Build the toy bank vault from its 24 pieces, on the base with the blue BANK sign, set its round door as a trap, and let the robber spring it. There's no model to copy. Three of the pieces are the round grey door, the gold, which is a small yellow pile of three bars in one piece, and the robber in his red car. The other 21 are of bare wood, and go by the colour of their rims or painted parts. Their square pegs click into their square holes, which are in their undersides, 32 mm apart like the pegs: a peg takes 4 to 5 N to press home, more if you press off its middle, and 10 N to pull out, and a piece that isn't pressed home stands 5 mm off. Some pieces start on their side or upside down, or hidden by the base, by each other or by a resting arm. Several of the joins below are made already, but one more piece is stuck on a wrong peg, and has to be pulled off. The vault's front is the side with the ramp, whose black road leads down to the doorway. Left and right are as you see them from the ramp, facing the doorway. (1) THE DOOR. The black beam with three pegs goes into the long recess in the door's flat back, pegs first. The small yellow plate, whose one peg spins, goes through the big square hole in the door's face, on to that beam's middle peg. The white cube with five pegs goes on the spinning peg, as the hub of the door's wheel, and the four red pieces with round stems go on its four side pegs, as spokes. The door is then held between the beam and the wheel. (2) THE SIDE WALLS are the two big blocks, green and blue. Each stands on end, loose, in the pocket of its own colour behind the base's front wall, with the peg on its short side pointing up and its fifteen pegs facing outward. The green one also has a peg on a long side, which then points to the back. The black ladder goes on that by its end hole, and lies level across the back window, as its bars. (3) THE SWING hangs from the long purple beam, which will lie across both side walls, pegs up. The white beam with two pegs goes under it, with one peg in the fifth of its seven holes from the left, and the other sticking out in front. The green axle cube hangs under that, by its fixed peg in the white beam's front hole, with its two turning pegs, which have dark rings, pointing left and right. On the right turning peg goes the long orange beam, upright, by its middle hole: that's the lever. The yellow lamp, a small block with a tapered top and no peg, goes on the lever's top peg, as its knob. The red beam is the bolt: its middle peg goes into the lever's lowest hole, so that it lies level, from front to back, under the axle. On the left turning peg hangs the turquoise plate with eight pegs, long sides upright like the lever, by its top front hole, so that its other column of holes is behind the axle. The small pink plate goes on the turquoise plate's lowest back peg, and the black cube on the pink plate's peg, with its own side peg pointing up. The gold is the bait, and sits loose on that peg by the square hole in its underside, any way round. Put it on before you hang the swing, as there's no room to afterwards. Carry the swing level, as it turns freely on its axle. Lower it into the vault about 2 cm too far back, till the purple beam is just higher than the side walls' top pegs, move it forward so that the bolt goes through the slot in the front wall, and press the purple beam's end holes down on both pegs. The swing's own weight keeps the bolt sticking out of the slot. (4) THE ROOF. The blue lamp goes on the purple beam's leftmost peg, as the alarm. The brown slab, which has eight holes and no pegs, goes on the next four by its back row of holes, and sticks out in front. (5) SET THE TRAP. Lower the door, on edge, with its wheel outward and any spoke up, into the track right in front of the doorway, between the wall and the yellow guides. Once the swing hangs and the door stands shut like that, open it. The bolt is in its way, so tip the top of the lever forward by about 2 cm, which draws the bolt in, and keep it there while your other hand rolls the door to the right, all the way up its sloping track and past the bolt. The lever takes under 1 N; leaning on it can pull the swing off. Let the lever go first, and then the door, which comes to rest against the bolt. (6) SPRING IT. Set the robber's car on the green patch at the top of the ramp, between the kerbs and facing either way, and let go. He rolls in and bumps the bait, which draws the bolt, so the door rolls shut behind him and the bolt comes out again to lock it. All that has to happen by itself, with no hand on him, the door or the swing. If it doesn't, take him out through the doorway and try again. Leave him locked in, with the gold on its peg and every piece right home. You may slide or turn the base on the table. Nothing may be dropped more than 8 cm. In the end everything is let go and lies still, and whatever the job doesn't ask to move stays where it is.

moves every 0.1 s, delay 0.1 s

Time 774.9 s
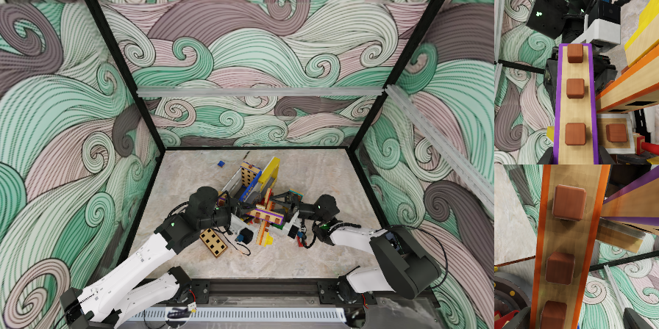C550 R519662336401492512511403522070 L506651325585540533481583448031

R499505500 L500496500
R500505501 L500496500
R500505500 L500496500
R499505500 L500496500
R499505500 L500496500
R499505500 L500496500
R500505500 L500496500
R500505500 L500496500
R500505500 L500496500
R499505500 L500496500
R499505500 L500496500
R500505501 L500497500
R500505501
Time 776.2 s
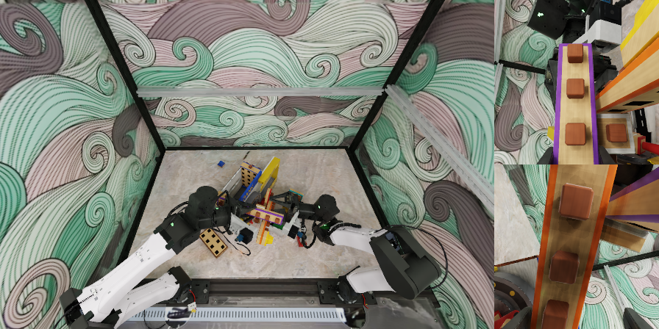C550 R519662336401492512511403522070 L506650325585540533481584448031

R500505501
R499505500
R506504497
R512504494499500499500
R520503489
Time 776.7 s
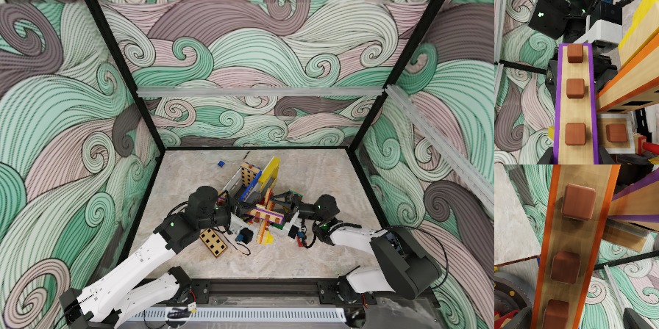C550 R520661336401491513511403520070 L506650325585540533481584448031

R525507484
R531511483495499499500
R534514484491499498500
R533520493484501499500
R530523500479501499500
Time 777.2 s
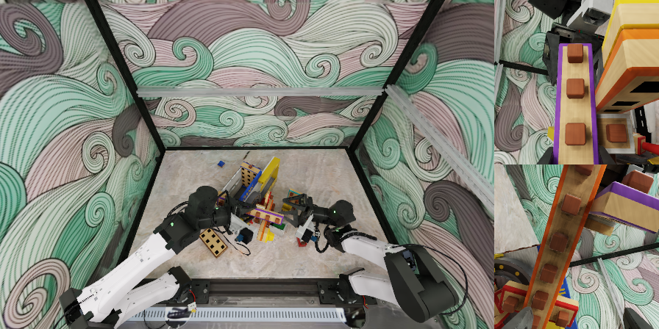C550 R533660333402490518513403520070 L506650324585540533481583448031

R526528508473502500500
R524529511471503501500
R522530513470504503500
R521530513470505504500
R521530513470505505500
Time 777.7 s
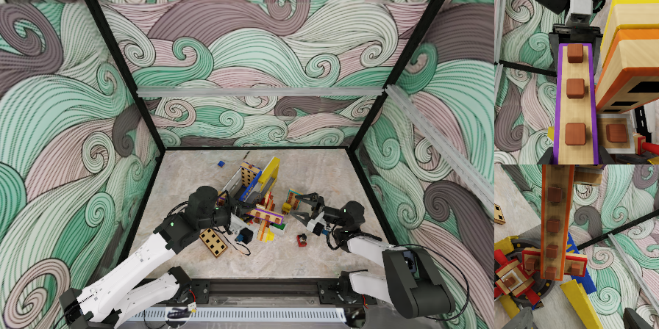C550 R544666339404494528518411543070 L506650324585540533481584448031

R521528512471506505500
R521529512471506506500
R521531512470506506500
R521535512469505507500
R522535511469505507500
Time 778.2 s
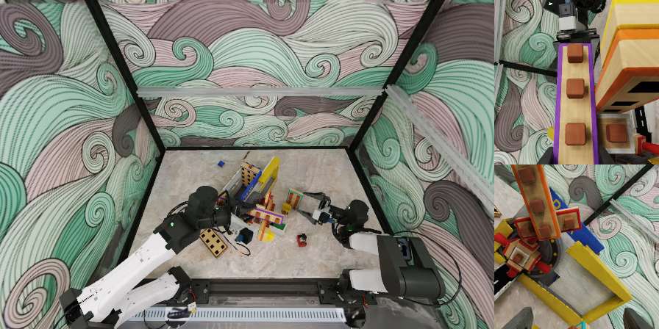C550 R553674347409498541530429564070 L506650324585540533481584449031

R522536510469505507500
R521536510470504507500
R520538509469504508500
R520542507468503508500
R519543504469502509500
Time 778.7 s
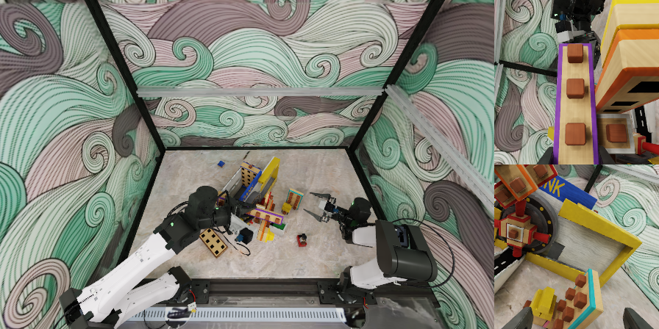C550 R565686355414507551544458580070 L506650324585540533481584449031

R517542501470501509500
R513541498472500510500
R509536495474499510500
R503527492481498508500
R497523493484498507500
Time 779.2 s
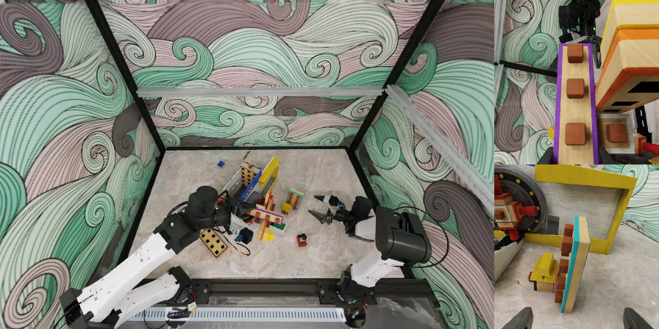C550 R572698358416514553551485585070 L506650324586540533481584449031

R493521494486497507500
R493518494488497506500
R491513496492498505500
R488508497495497504500
R488508497495498503500
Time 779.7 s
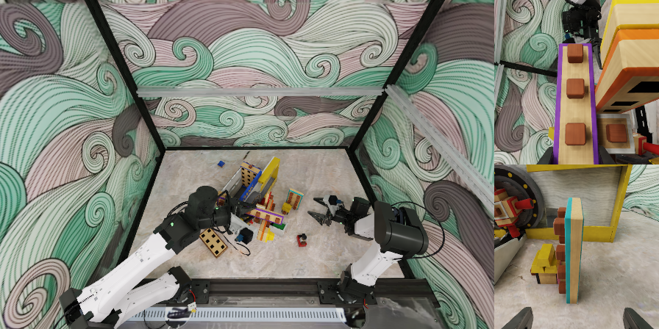C550 R572702359416516552552496585070 L506650324586540533481584449031

R489508497495498503500
R490508497496499502500
R491509496496499502500
R491510496496499502500
R490510496496499502500
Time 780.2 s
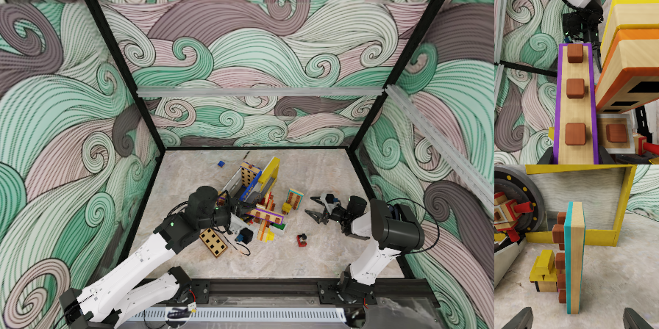C550 R569702361416515551551496586070 L506650324586540533481584449031

R491511495495499502500
R493510494495499502500
R495510493495499502500
R495511492495498502500
R495511491495498502500
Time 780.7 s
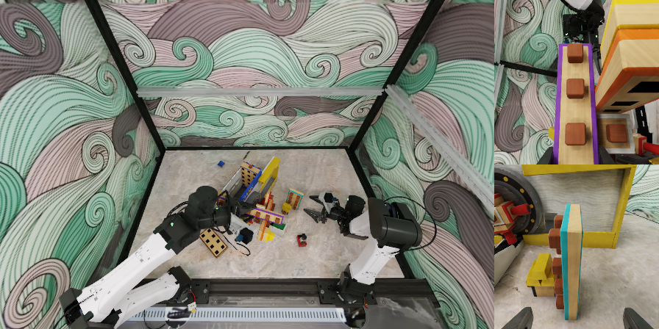C550 R568702362416515552552496586070 L506650324586540533481584449031

R495511491495498502500
R495510491495498501500
R495510491495498501500
R495510491495498501500
R495510491496498501500
R495509491496498501500
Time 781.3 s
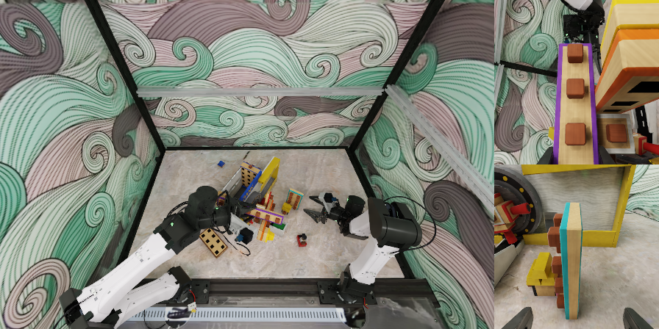C550 R568702362416515552552497586070 L506650324586540533481584449031

R495509491496498501500
R495509491496498501500
R495509491496498501500
R495509491496498501500
R496509492496498501500
R497507494497499501500
R498505496
R498504497
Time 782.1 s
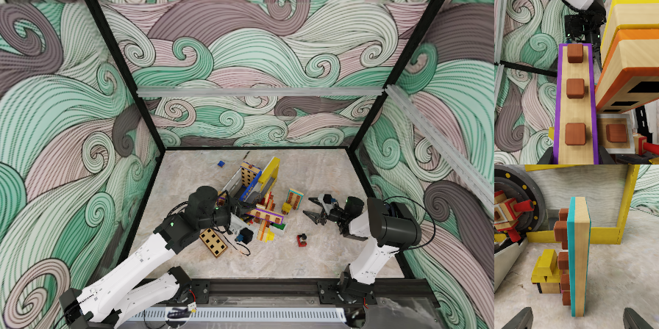C550 R567704360415516551551500586070 L506650324586540533481584449031

R499503498
R499502499
hold
hold
R495502501
R490503504
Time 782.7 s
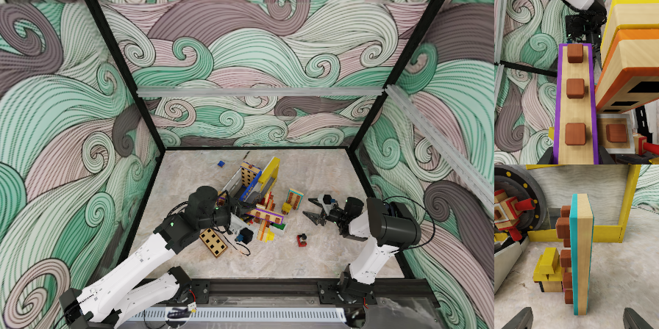C550 R567704360415516550551500586070 L506650324586540533481584449031

R487503506
R488502508
R489500511
R490500512
R491499512
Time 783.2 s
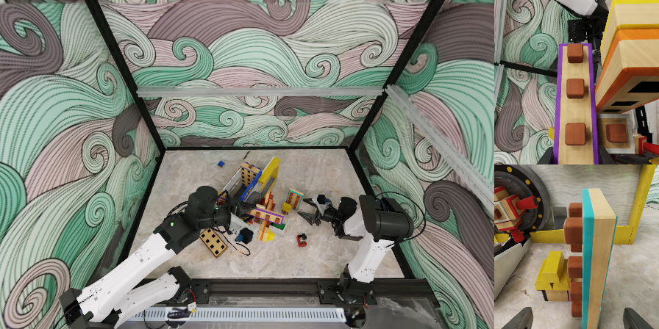C550 R561706360414517548549502587070 L506650324586540533481584449031

R495497512
R497496511
R496497511
R496498510
R495499509
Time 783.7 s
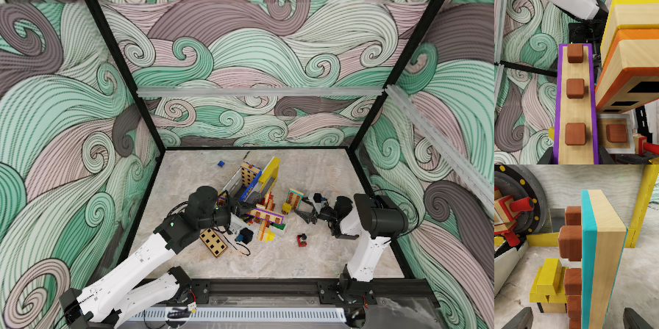C550 R558707362414517549549501587070 L506650324586540533481584449031

R496498509
R497498508
R498498508
R500498507
R501497506
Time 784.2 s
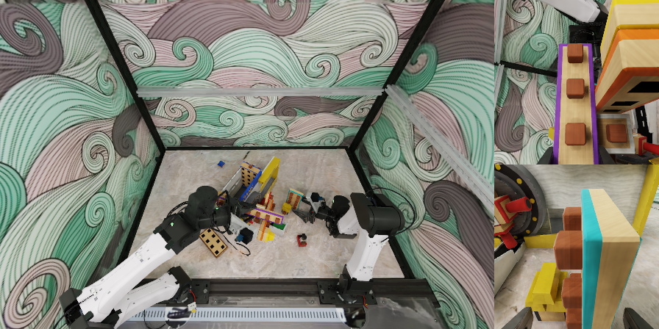C550 R556707364414517549550501587070 L506650324586540533481584449031

R501497506
R501497505
R501497505
R501497505
R501497505
R501497505
R501498505
R500499503
hold
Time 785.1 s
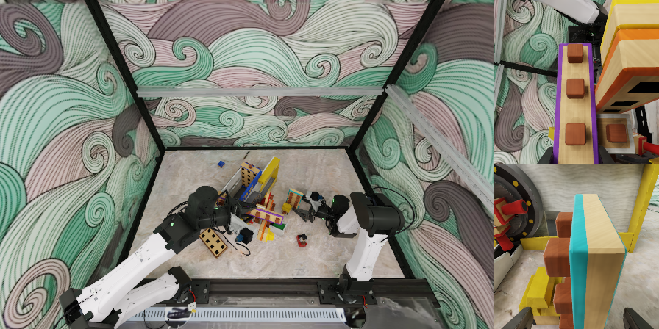C550 R556707365415517550550500586070 L506650324586540533481584449031

hold
R500500500500499501460
R500500500500499501460
R500500500500499501460
R500499499501499500469
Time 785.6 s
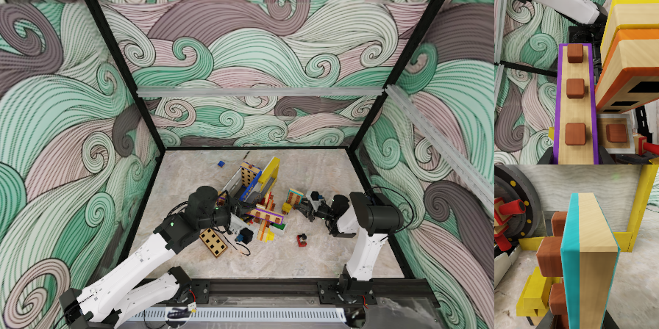C550 R556707365415516550551501586029 L506650324586540533481584449031

R500499499501499500474
R500499499501499500474
R500499499501499500474
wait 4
L505495503498499498490
L509490506496498497490
L516484511493496496490
L521476514491495494490
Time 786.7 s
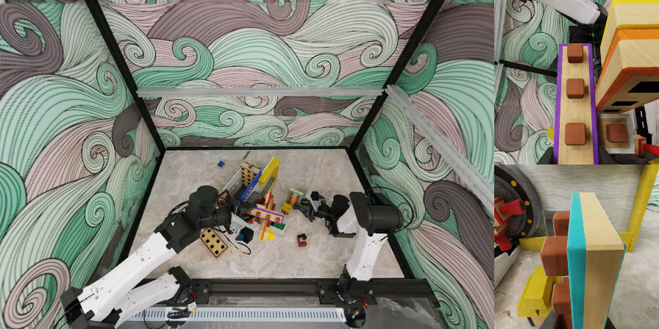C550 R556707365415516550550501586027 L507650325586540533482583447031

L524468517490492493490
L523464520489488492490
L519460520490485492490
L514461519490482492490
R500493501 L507462517490480493490
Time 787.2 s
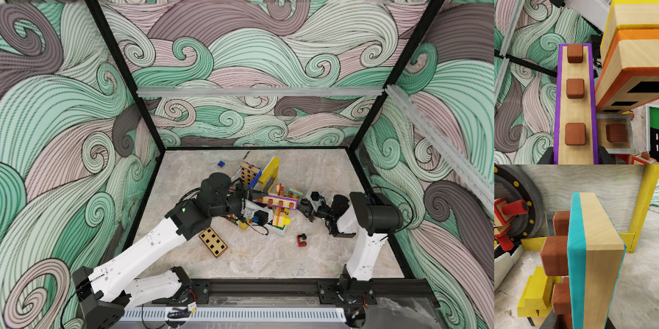C550 R556707365414516549550501587027 L516638330586536535493578438031

R500487501 L502464515490479494490
R500477501 L497467514490478495490
R500468501 L493469514491478496490
R497458499 L489470512491478496490
R493455496501501500490 L486471511492478495490
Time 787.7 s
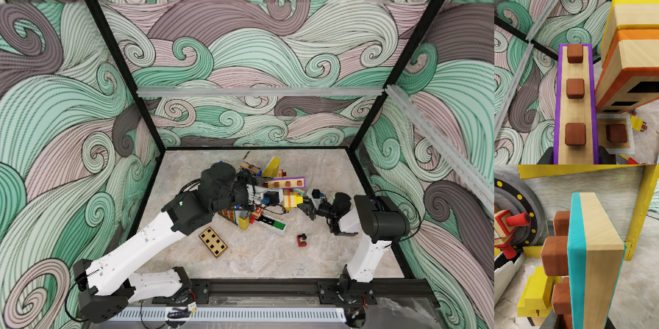C550 R556699365414515549550499587027 L518619333581531550514572432031

R486459488502501500490 L484476510493479496490
R480465482503501500490 L484481509494481496490
R478472478502502500490 L485484509494482497490
R487485484499504500490 L489491508495486498490
R488484484501505502490 L489492508495486498490
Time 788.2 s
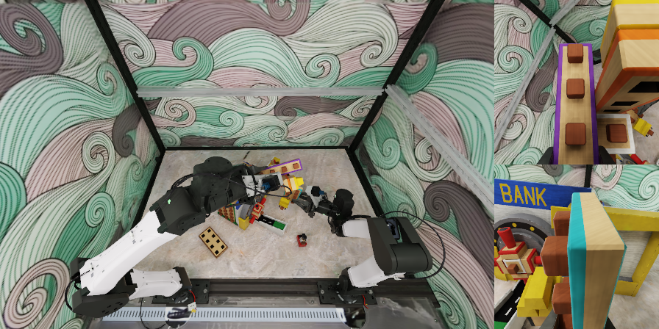C550 R549684359412511547546490588027 L514610333574528561530568433031

R488483482503505503490 L488491507496486497490
R482478475505504504490 L488487507496485496490
R488476484507504504490 L490489506497488497490
R489472486509504505490 L489489507497487496490
R489471485509503506490 L489491507496486496490
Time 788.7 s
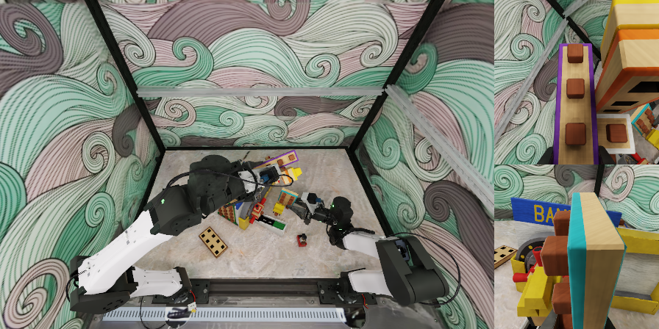C550 R542678349412506547546487588027 L511605334568527568541564435031

R484467478510501506490 L489490507496485496490
R489471484509502506490 L490492507497488497490
R488469490509501505490 L489493508497487496490
R484470493507499504490 L489495509496486496490
R480466491508497503490 L489493508496485495490
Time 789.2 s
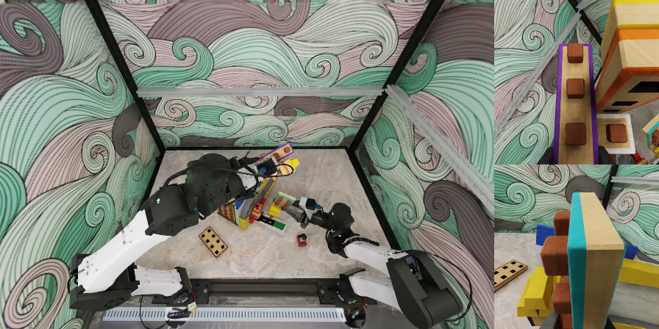C550 R534670341409498541540480589027 L508602334562526574550559437031

R475459494511496503490 L489493509495484494490
R472459498512497503490 L489495509495483493490
R476467502509499502490 L490497509496484495490
R474474504509502502490 L491501510495483494490
R471478506509504502490 L492503512495481494490
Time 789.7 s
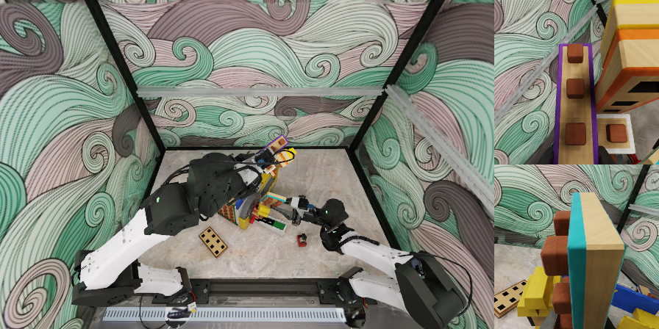C550 R523658337405492530531471591027 L506599336555526580561553441031

R467480506510505503490 L495508514494480493490
R468479508511507505490 L497512516494479492490
R475476510512509506490 L500518517494478492490
R480472511512510507490 L502522518494477492490
R490469515511509508490 L503526517495478492490
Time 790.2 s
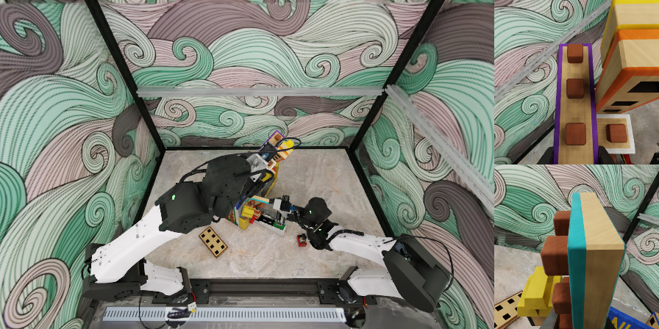C550 R509657336404491527528463589027 L507603339542528586575543450031

R497468517509508507490 L504529517495478493490
R503472518506507506490 L503528514497480493490
R505474515505506506490 L502524512498481493490
R506478515504506505490 L500521509500482494490
R506481515503505504490 L499518508501483495490
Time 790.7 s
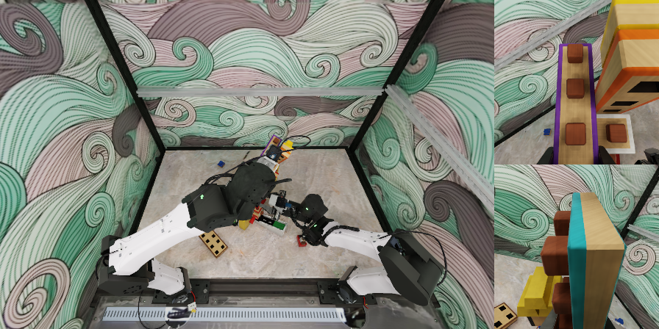C550 R507651339405486529532459585027 L511613343529531590586533461031

R505482511503504504490 L496515504501485496490
R504483508502503503490 L494514501502487497490
R502486505502503503490 L493509501502489499490
R502487505501503503490 L492508499502491500490
R502488505501503503490 L490504497502492501490
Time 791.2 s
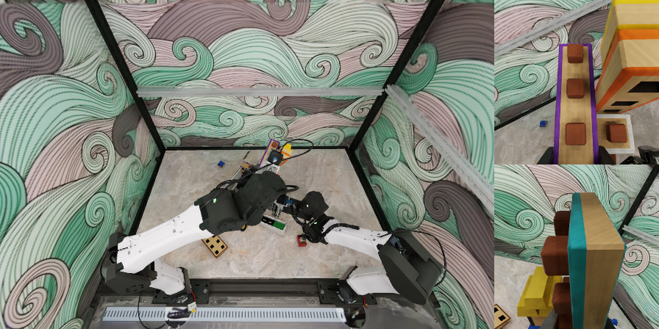C550 R507649342406485530534458584027 L512618343523531592591528468031

R502488505501503503490 L490505497502493502490
R502488505501503503490 L489505496502493502490
R502488505501503503490 L486505495503493503490
R502488505501503503490 L485502496503493502490
R502488505501503503490 L485499497503493502490
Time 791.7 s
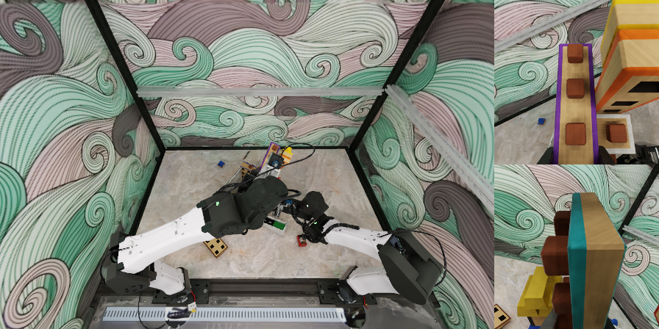C550 R507649342406485530534458584027 L512620341522532592591528469031

R503489504501503503490 L486497500503493501490
R503492504501503502490 L487497500503493502490
R503494503 L487498500503493502490
R503495502 L487498500503493502490
R502495502 L487498500503494502490
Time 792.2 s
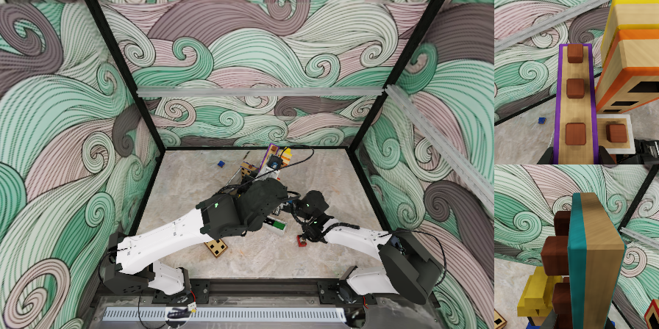C550 R507648342406484531535458584027 L512620341522531592591527469031

R502495502 L487498500503494502490
R502495502 L488498500503494502490
R502495502 L489498501503494502490
R502495502 L489499501503494502490
R502495501 L489498501503494502490
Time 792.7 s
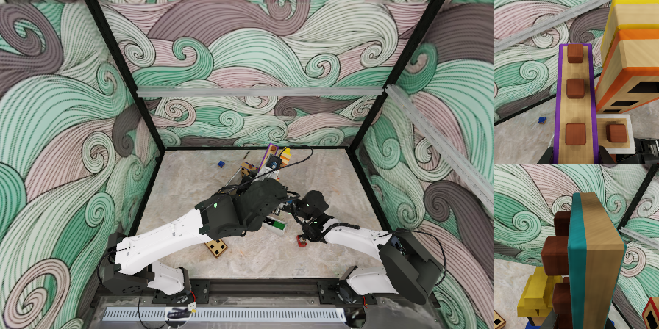C550 R507648343406484531535458583027 L511620341522531592591527469031

R502496500 L489499501503494503490
R502496500 L489498501503494502490
R502496499 L489498501503494502490
R502496499 L489498501503494503490
R501496499 L489498501503494502490
R501496499 L489498501503494502490
R501496499 L489498501503494502490
R501496499 L489498501503494502490
R501496499 L489498501503494502490
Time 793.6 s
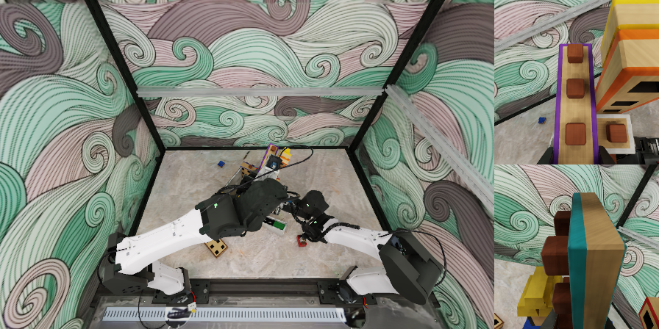C550 R507647343407483532536458583027 L511620341522531593591527470031

R501496499 L490498501502494502490
R501496499 L492498500502495502490
R501497499 L494499500501497502490
R501497499 L495500500
L496500500
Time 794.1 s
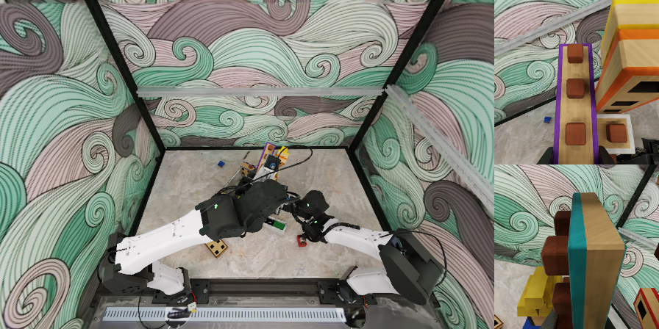C550 R508647343407483532537458583027 L510619341518529594592528474031

L496500500
L496500500
L496500500
L496500500
L497500500
L497499500
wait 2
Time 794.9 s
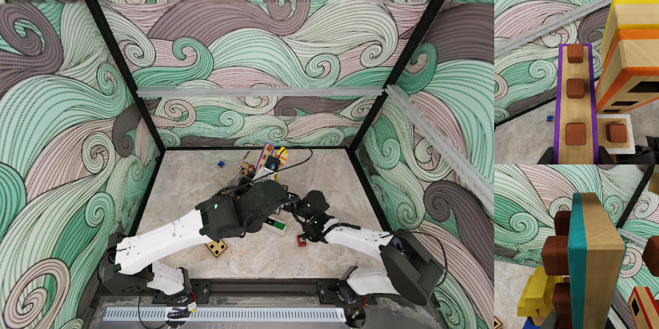C550 R508646343407482532537457583027 L509620341516530594592530474031

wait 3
L500498500
L500498500
L500498500
L500498500
R501499502499501501490 L500498500
R502498504 L500498500
R503497506498502502490
R503496507498503502490
R501497505
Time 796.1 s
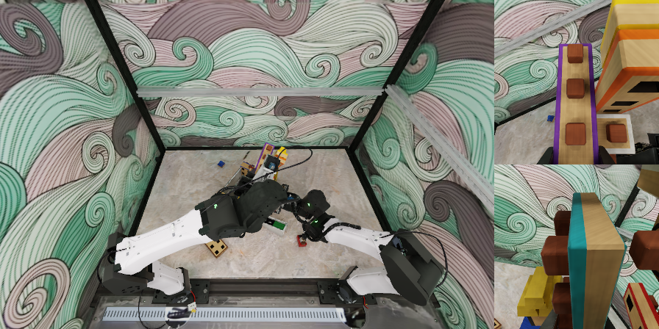C550 R509646344408482534539459583027 L509619341516529594592530475031

R500498503
hold
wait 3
R500499501
R501498503
R501498503
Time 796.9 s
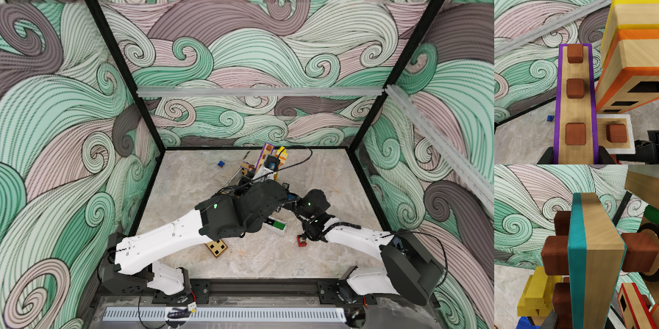C550 R509645345409481536541460582027 L509619341516529594592530475031

hold
R499503500
R499504499
R499503499
R499504499
R499504499
R499504499
R499504499
R499503499
R499504499
R499503499
R499504499
R499504499
R499504499
R499503499
R499504499
R499503499
R499503499
R499504499
R499504499
R499503499
R499504500
R499504500
R499503499
R499504499
R499504500
R499503500
R499503499
R499503500
R499503499
R499503499
R499503500
R500503500500499498490
R500503501
R500503501
hold
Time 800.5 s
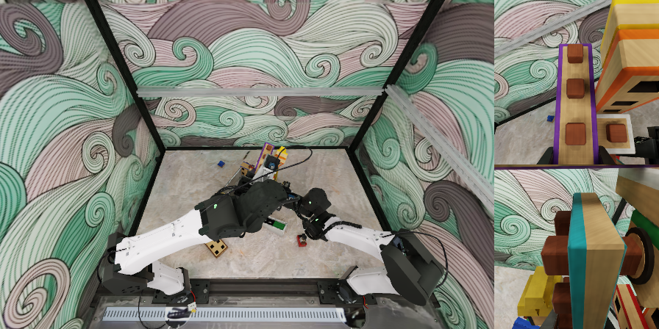C550 R509644346409481536541460582027 L509619341516529594592530475031

hold
hold
hold
hold
hold
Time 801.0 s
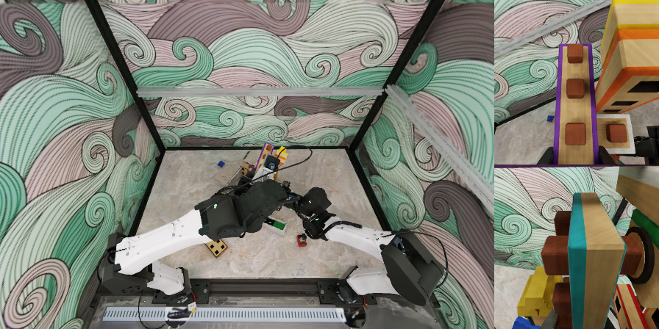C550 R509644346408481535540460582027 L509619341516529594592530475031

hold
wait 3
R500499501
R500499503
R501498504
R501499504
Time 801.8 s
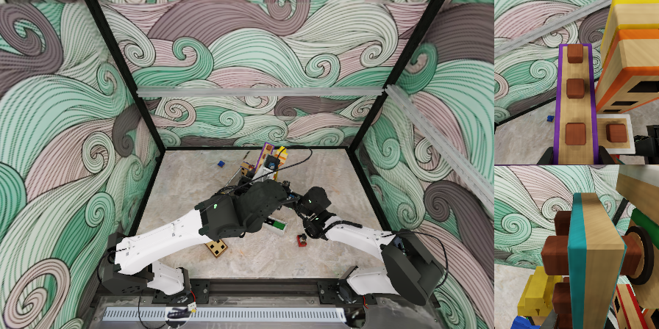C550 R510644347408482535540459582027 L509619341516529594592530475031

R503497507499501501490 L500504499499501502490
R505496509499503502490 L500507498498501504490
R506494512499504503490 L500509497498502506490
R508492515498506503490 L499512496497502507490
R511490518498508504490 L499515495496503509490
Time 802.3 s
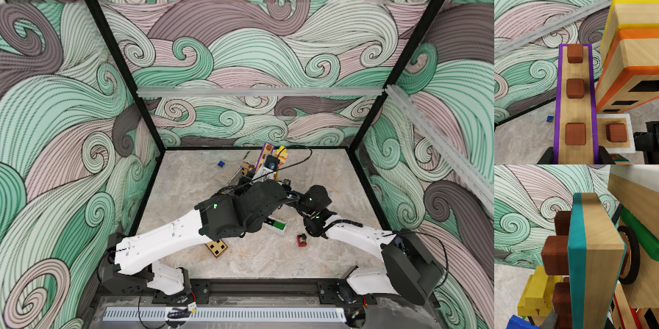C550 R510643348408482535540459582027 L509619341516529594592530475031

R513489521498510505490 L499518494495504511490
R515487523498511506490 L499521493495505513490
R516485526498513507490 L499524491494505515490
R515486524498512507490 L498523492494505514490
R515486524498512507490 L498523492494505514490
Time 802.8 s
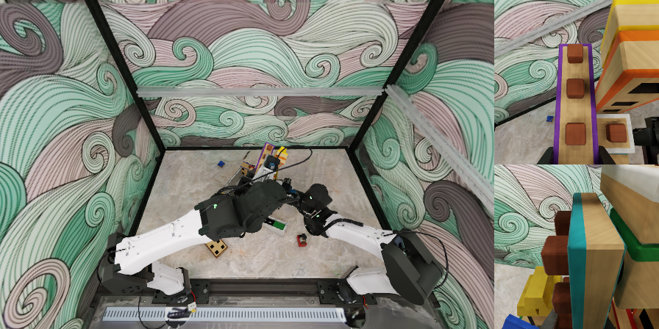C550 R511643349408482536540459582027 L509619341517529594592530474031

R512488519498510506490 L499518494495503511490
R509491515498507505490 L499514495497503508490
R507493512498506504490 L499511496497502507490
R507492512499506504490 L499511497497502507490
R506494510499505503490 L499509497498501505490
R504496508499503503490 L500507498498501504490
R502497506499502502490 L500505499499500503490
R501498503499501501490 L500503500499500501490
R499500501499500501490 L500501500500500500490
R499500501 L500500501
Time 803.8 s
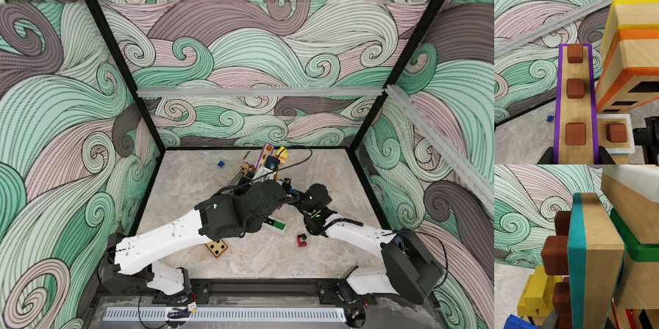C550 R510643348408482535539459582027 L509619341517529594592530474031

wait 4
R500500501499500500523
R500500501499500500523
R500501501499500500521
R500505501
R500508501
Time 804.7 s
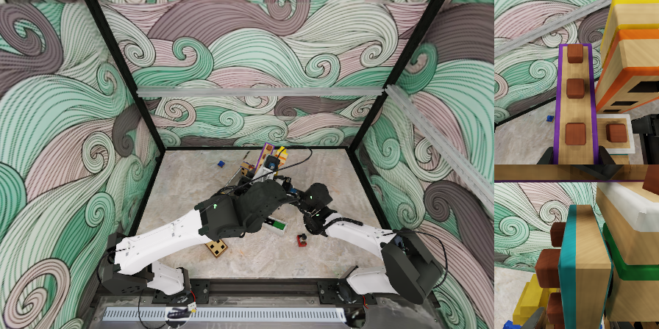C550 R510641348408480534540459582049 L509619341517529594592530474031

R500509501
R500509501498500498500
R500509501497500498500
R500509501497500498500
R500509501498500498500
R500509501498500498500
R500509501498500498500
R500509501
R500508501
R500508500
R500507500
R500507500
R500507500
R500507500
R499507500
R499507500
R500507500
R500507499
R500507499
R500507499
R508507497 L500500506498499500490
R515508495 L499499513497498500490
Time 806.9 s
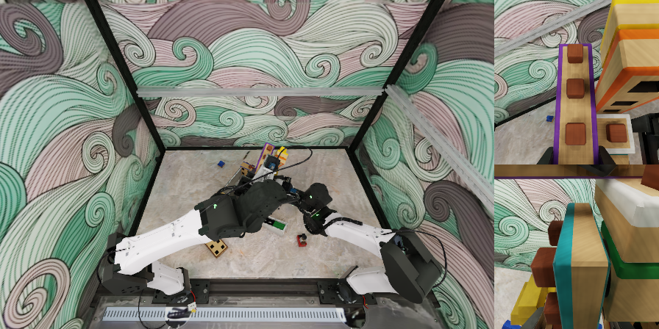C550 R510642349408480535540459582049 L509619341517530594592530474031

R527508489499500499500 L497499521494497501490
R534503482501499501500 L497500528492497501490
R518498477496497503521 L495504532489497502490
R498495476490495506521 L493508534487498502490
R475494477485494506511 L491510532486499502490
